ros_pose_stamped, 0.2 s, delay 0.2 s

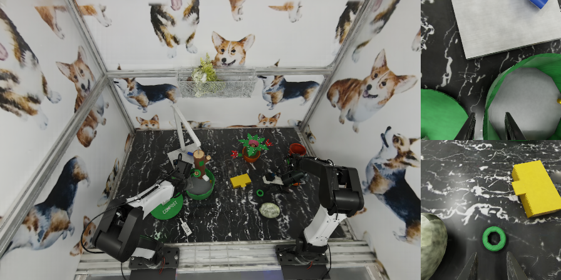R 275 -218 53, -6 70 -71, 100 9 0, 31. L 312 201 68, 50 -1 -87, 19 -97 12, 34. Camera -129 70 893, 66 -1 -75, -2 -100 -1
right_pose: {position: {x: 0.2754, y: -0.2178, z: 0.0529}, orientation: {x: -0.623, y: -0.683, z: -0.258, w: 0.280}}
right_gripper: {position: 0.0312}
left_pose: {position: {x: 0.3120, y: 0.2007, z: 0.0677}, orientation: {x: 0.959, y: 0.110, z: 0.257, w: 0.033}}
left_gripper: {position: 0.0338}

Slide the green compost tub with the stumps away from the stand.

right_pose: {position: {x: 0.2754, y: -0.2179, z: 0.0528}, orientation: {x: -0.623, y: -0.683, z: -0.258, w: 0.281}}
right_gripper: {position: 0.0318}
left_pose: {position: {x: 0.3066, y: 0.2035, z: 0.0569}, orientation: {x: 0.963, y: 0.105, z: 0.246, w: 0.029}}
left_gripper: {position: 0.0307}
